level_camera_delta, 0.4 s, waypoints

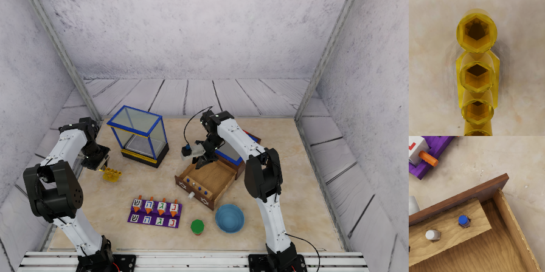R -35 744 482, -52 81 -26, -46 -1 89, 29. L -430 769 486, -3 100 6, 32 -5 95, 15. Camera 879, 0 76 65, 100 0 0

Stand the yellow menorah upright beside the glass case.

R502501490499497498499 L508519488493500496485
